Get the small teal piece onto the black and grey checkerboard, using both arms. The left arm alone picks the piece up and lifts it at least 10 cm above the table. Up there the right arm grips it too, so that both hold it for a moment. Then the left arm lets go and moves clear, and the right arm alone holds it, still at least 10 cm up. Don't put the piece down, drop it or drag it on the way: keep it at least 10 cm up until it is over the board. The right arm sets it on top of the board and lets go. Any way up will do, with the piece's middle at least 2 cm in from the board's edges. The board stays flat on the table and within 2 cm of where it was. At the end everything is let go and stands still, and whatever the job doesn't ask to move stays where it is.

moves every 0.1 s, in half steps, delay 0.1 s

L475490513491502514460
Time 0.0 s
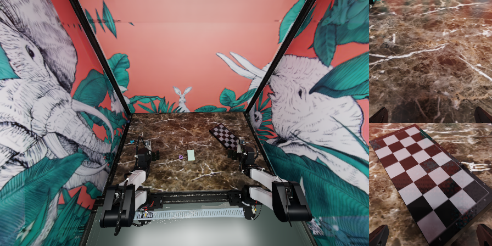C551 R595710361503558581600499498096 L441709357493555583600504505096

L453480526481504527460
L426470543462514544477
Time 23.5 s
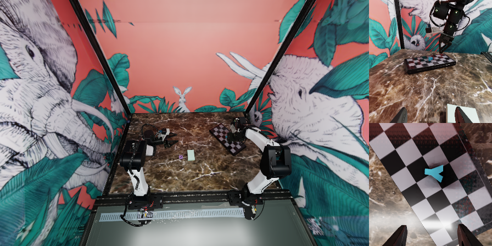C551 R590703377498595530600500507054 L490686369598501521521498402054

R502492500
hold
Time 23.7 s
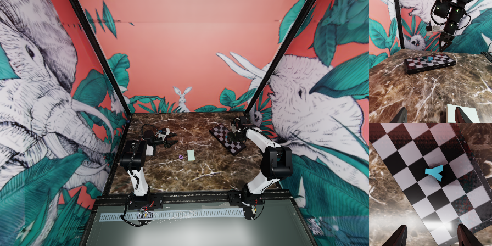C551 R590702377498595531600500507054 L490686369598501521521498402054

hold
hold
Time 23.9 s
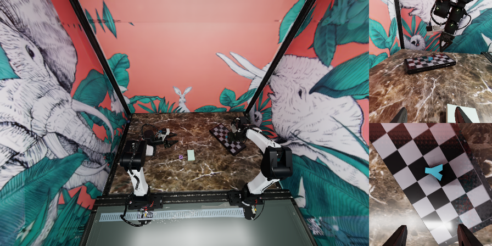C551 R590702377498595531600500507054 L490686369598501521521498402054

hold
hold
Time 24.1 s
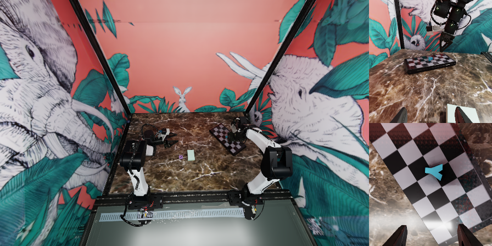C551 R590702377498595531600500507054 L490686369598501521521498402054

hold
hold
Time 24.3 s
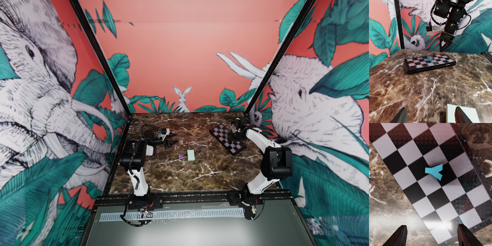C551 R590702377498595531600500507054 L490686369598501521521498402054

hold
hold
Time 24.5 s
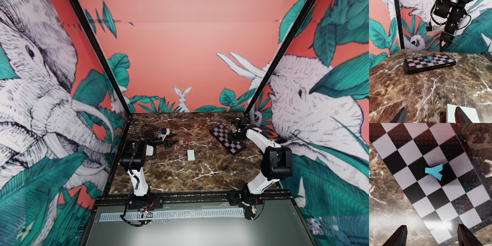C551 R590702377498595531600500507054 L490686369598501521521498402054

hold
hold
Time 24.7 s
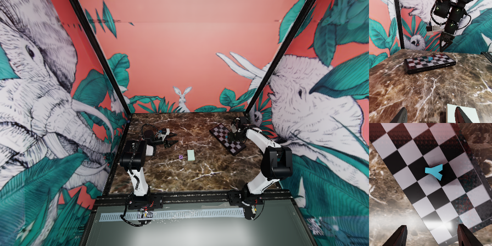C551 R590702377498595531600500507054 L490686369598501521521498402054

hold
hold
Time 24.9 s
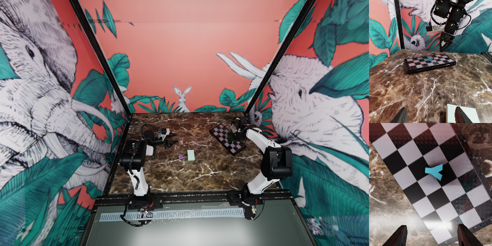C551 R590702377498595531600500507054 L490686369598501521521498402054

done
